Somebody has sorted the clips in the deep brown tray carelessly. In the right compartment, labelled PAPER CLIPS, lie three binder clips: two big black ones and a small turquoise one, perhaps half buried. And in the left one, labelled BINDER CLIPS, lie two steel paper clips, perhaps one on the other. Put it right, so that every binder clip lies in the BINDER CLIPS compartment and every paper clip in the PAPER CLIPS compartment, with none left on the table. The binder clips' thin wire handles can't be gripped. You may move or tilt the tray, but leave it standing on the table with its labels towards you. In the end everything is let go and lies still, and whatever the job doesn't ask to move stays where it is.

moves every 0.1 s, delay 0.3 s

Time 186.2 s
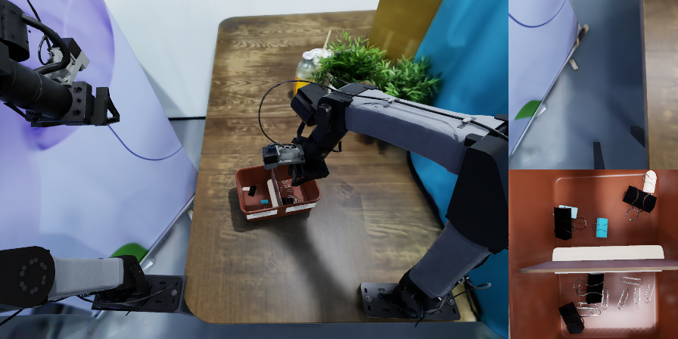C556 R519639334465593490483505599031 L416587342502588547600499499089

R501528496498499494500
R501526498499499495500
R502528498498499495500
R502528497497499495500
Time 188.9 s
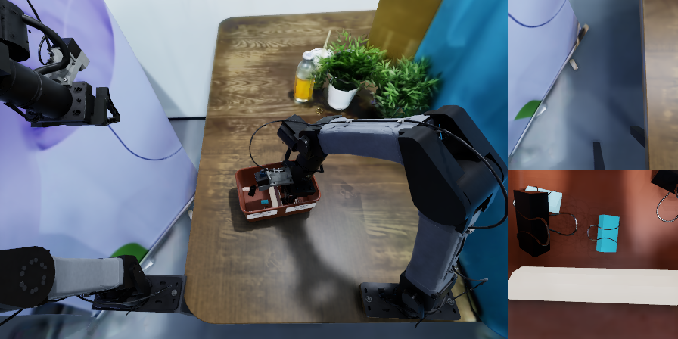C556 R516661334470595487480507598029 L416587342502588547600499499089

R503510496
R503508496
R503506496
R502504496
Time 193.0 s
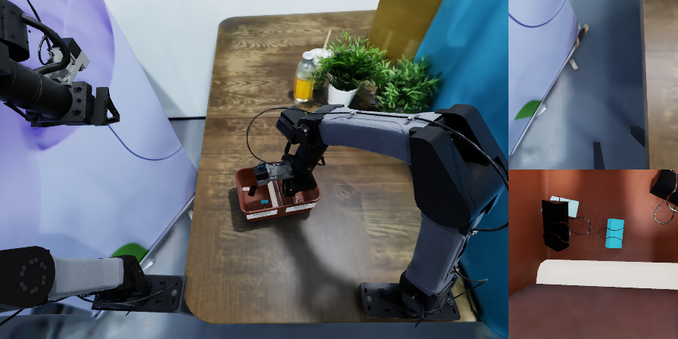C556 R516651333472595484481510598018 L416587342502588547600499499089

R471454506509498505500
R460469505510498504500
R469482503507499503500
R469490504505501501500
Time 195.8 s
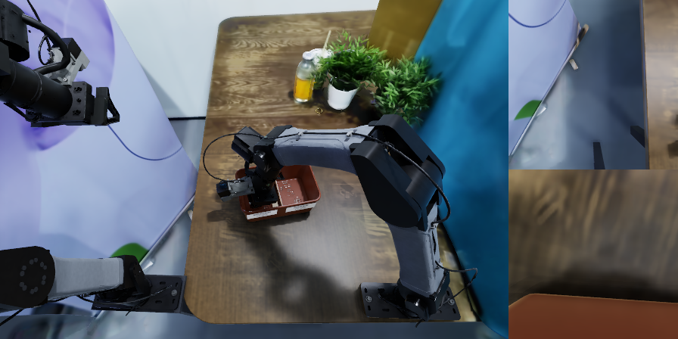C556 R493663329474596488477506597018 L416587342502588547600499499089

R496497507504501502500
R497497507503501502514
R497497506503501501509
R497497506503501501500
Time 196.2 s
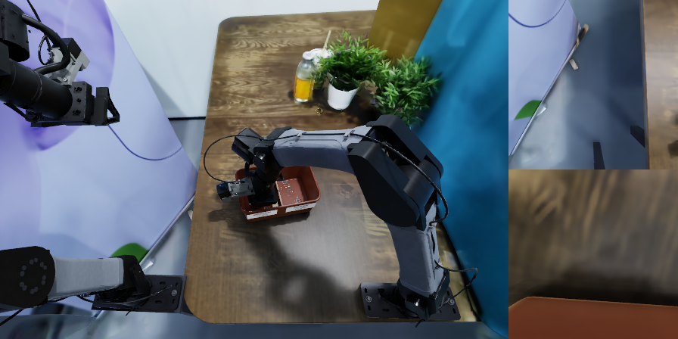C556 R493664329474596488477506597018 L416587342502588547600499499089

R498497506503500501500
R498497504
R499497503
R499497502
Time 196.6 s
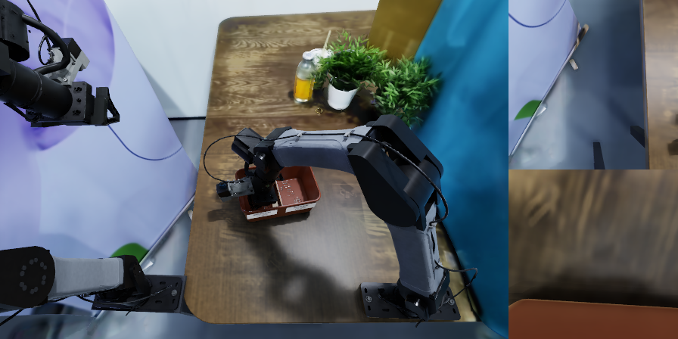C556 R493664330474596489477505597027 L416587342502588547600499499089

R499497502
R499497502
R499497501
R499497501
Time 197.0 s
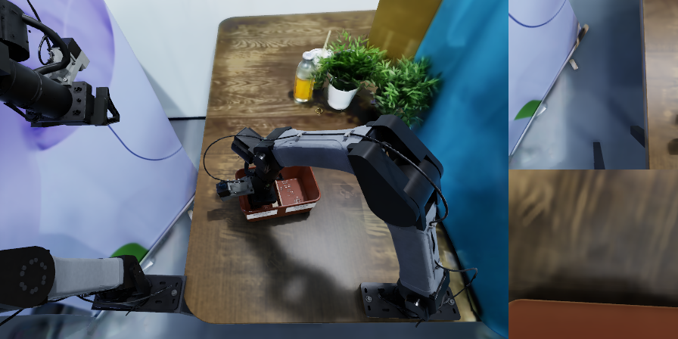C556 R493664330473596490477503597027 L416587342502588547600499499089

R499497501
R499498501
R499498501
R499498501
R499498500
R499498501
R499498501
R499498501
R499498500
R496491503502500502500
R494484506503500503500
R491470509504501505500
R488456512505501506500
R489455511505500506500
R494453509504501505500 L507504504499503500500
R501455506502502502500 L513508508499506499500
R504453506501503502500 L518512511498509499500
R503461508502503503500 L516512509498508499500
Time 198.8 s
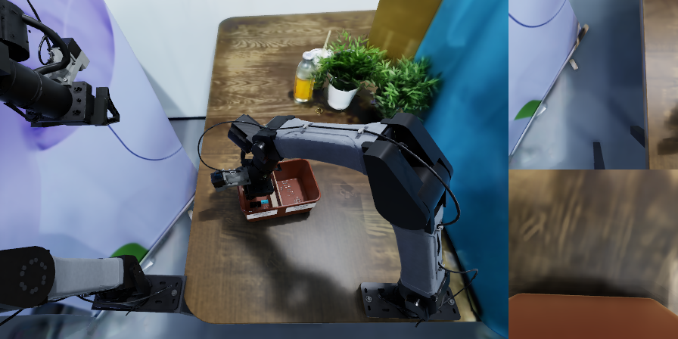C556 R490653333469595494477498597027 L416587342502588547600499499089

R513467512501507502504 L521515510497510498495
R525471513499511500500 L526516513498513498495
R532471516498514499500 L532519516498515498495
R523474515499512500500 L525517511497512498500
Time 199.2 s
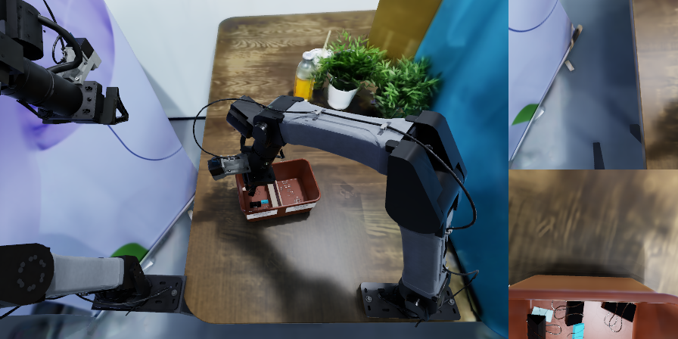C556 R491641334468595495478497598028 L420589344505588547600498493088

R523476516501514501506 L528517510497513498495
R528479517500516501506 L533517511498516498495
R533481517499518500500 L536519512498517497495
R536481518499519500505 L538522510498518497495
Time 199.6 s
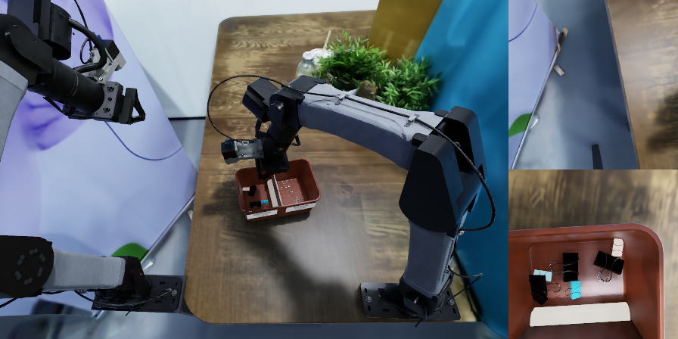C556 R500634338470595497489500599032 L427593349511589545598497482082

R535481517500519500505 L541522508498518497495
R531482514500517500500 L539520505498517498495
R532482513500518501505 L540521503497517498495
R534482512500518501505 L541522502498518497495
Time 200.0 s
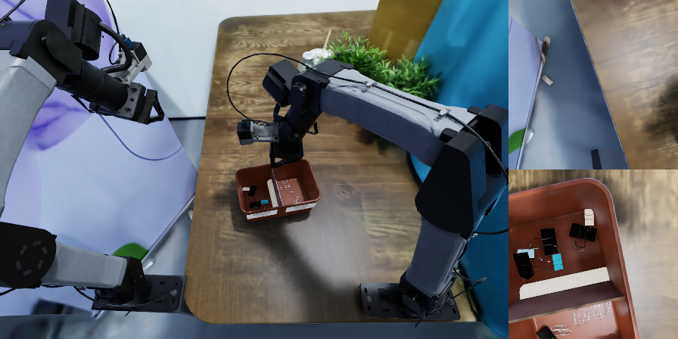C556 R509627344469595503505499600039 L438597354519588543594495467075

R533483511500518501500 L540522501498517497495
R534483509500518501505 L541523498497517498495
R535485507499518501505 L543523496497518498495
R535486506499517501500 L542523495497517498495
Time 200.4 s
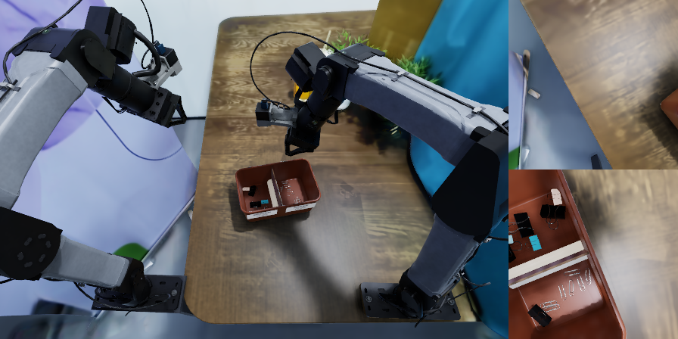C556 R519621349468594510522497598044 L450602357528588539587494452068

R535487505499518501506 L541524492497517497495
R535487503499518501506 L542524490497518497495
R534488502498518500500 L541524489497517498495
R535489500498518500505 L541524486497518498495
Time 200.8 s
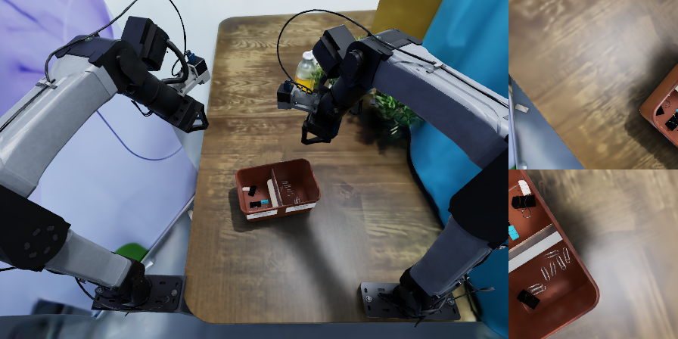C556 R530615353469593517538496592050 L463607357535588533578492438060

R535489500499518501505 L541525484497518498495
R535487500500518501500 L540524483497517498495
R535488497499518501505 L539525480497517498495
R534490496498518501505 L539525478497517498495
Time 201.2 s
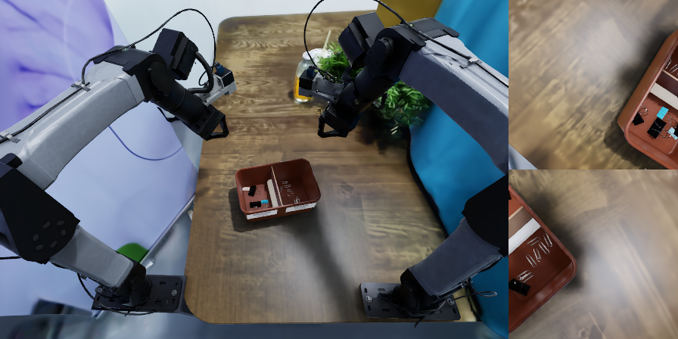C556 R540611354471593523553496585057 L476613355542587526567490426053

R533491496498517502500 L538525477497517498495
R533490495499517502506 L537526475496518498495
R533489493500518502506 L536526473496518498495
R532489492500518502500 L535526472496518497495
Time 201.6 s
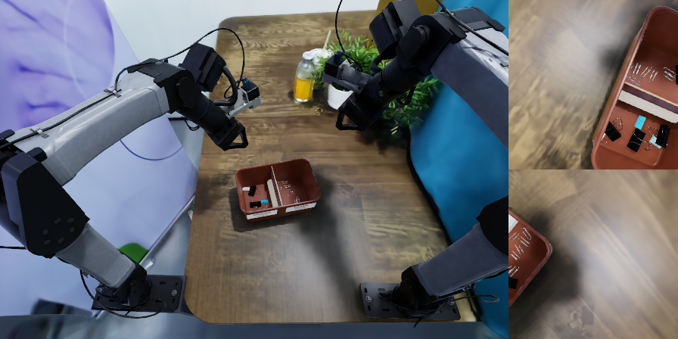C556 R551605355474592529567495574062 L489619351547586518554488416046

R532491490499518502505 L534525469497517497495
R532495489498518502505 L533525467496517498495
R531496489497518501500 L531525466496517498495
R532495487497518502505 L530525466497517498495
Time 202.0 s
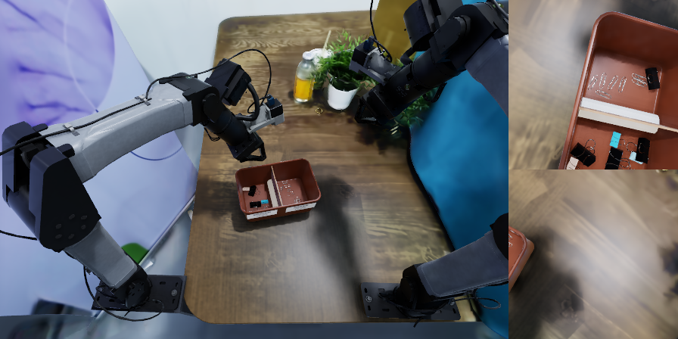C556 R561600354477590537578494562069 L500625345551585509539486409039

R533494486498519502505 L529526465497517498495
R529493488500518502500 L525523467497515498495
R530491484500519502505 L520518473497513498495
R533492481500521503505 L515513480498511498495
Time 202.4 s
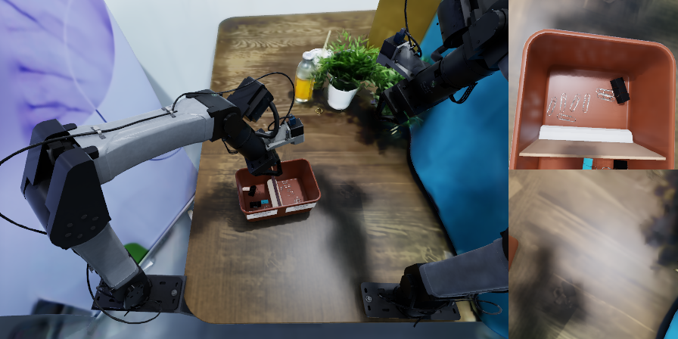C556 R571596351483590540588496548075 L511631337554584500523485404031

R526497485499517502500 L510509486498508498495
R523498485498516502506 L506507490498506498495
R521501484497516503506 L504506492498504499495
R522500484498517503500 L503506493498504499495
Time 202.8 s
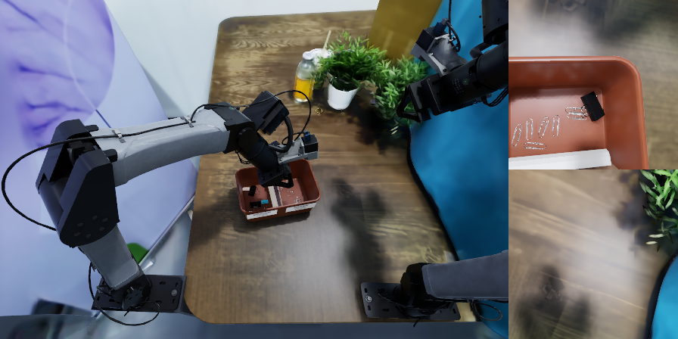C556 R581591347489588547595495531080 L518635330555583494513484402024

R516501488498512502500 L503506493498503499495
R513502488498511502500 L503506493498503499495
R512504490497510502500 L501506493498503500500
R512504490497510502500 L500506495
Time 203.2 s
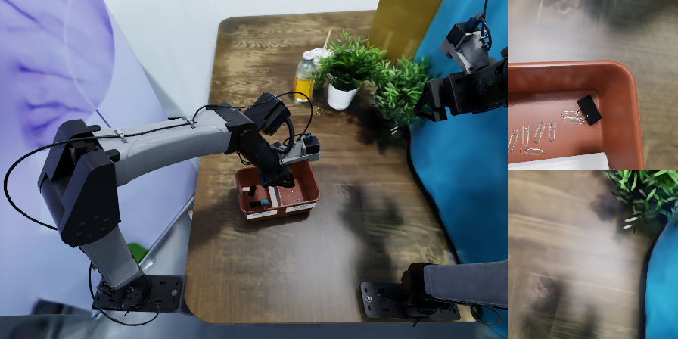C556 R587588342494587550598497517086 L518635330556583493511484402017

R511504490497509502500 L500503497
R510504491498509502500 L500501498
R509504492498508502500
R509505492497508502506
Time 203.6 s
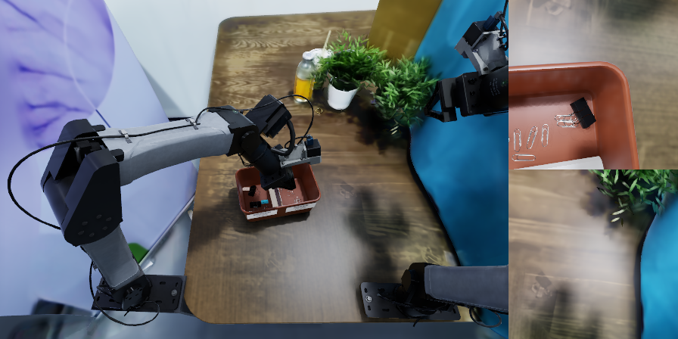C556 R590586340497586551599498510086 L519636329556582490508482402013

R510507492496508502506
R508508494496507502500
R505507496497506502500
R503507496497504502500
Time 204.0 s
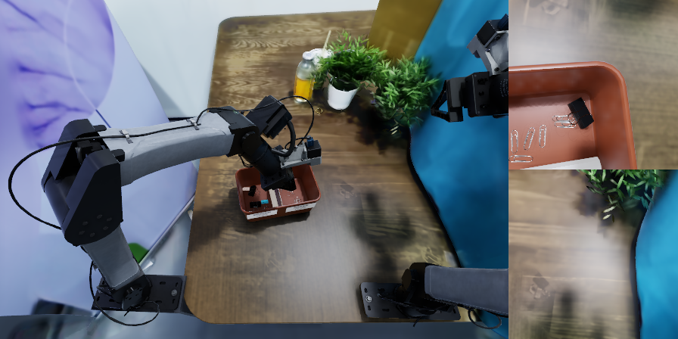C556 R593585338499586552600498504090 L519636328556582489508482402013

R503507496497504502500
R503507497496503501500
R503508497496503501500
R503507498497503501500
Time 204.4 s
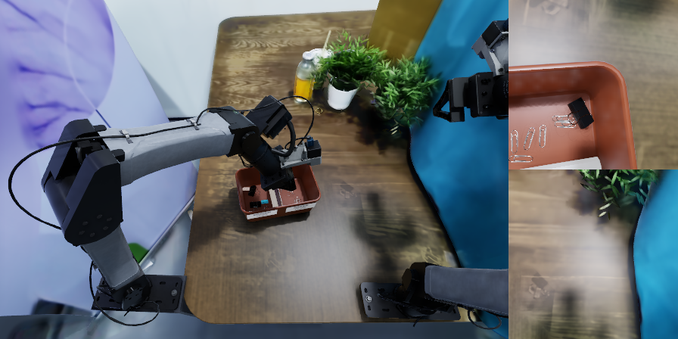C556 R593585337500586552600499501091 L519636328556582489508482402013

R502506499498502501500
R501504500
R501502501
hold
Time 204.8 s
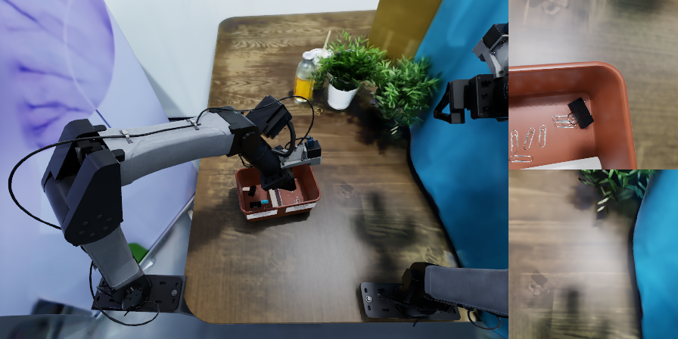C556 R594586336501587550600500499091 L519636328556582489508482402013

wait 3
L506502500499500502495
L513504500498501505495
L520507501496501508495
L525504506497500509495
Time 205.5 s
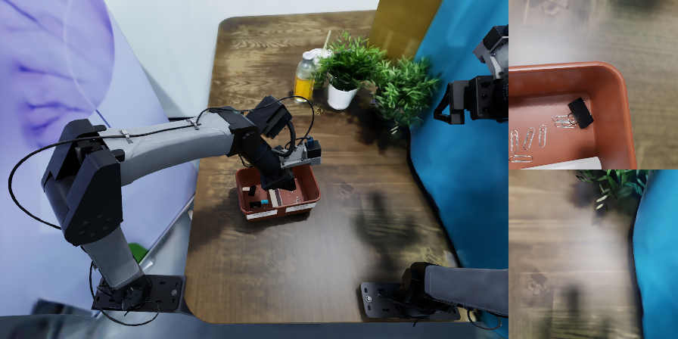C556 R594587336501587549600500498091 L519636328556582489508482402012

L524507506496498512500
L522511505496498515500
L516521504497497513500
L510526505498497509500
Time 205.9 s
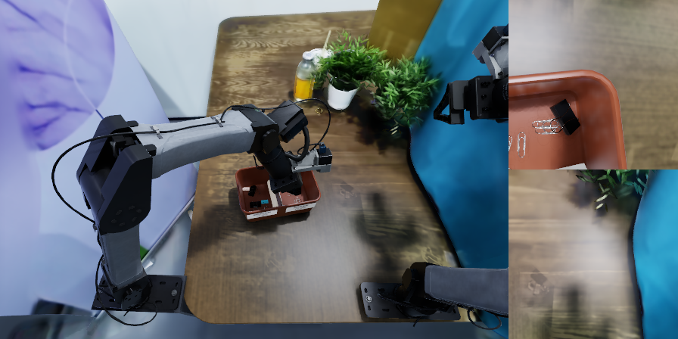C556 R594587336501587549600500498091 L524641325545587480507474404000

L504525505499497507500
L503517506500497505500
L504512506501498502500
L504509507
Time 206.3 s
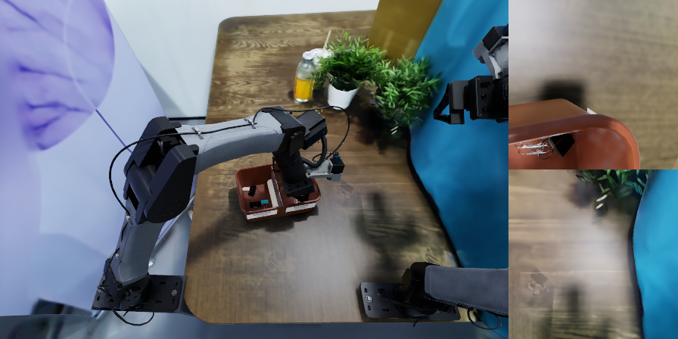C556 R594587336501587549600500498091 L527650324532591474511469406000

L503509507
L502511506
L499514505
L498512504
